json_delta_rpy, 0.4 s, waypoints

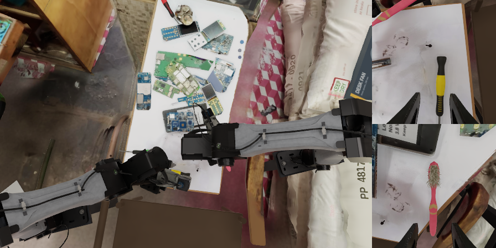R 87 -133 58, 11 -14 -98, 17 -97 16, 44. L 55 32 36, -4 -54 -84, -87 43 -23, 40. Camera 10 2 829, 22 -6 -97, -23 -97 1

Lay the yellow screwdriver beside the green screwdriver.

{"right": {"position": {"x": 0.0, "y": 0.0, "z": 0.1}, "rotation": {"roll": -0.1, "pitch": -0.1, "yaw": 0.0}}, "left": {"position": {"x": -6.2, "y": -4.4, "z": -0.6}, "rotation": {"roll": -0.1, "pitch": 1.7, "yaw": -0.5}, "grip": 0.44}}
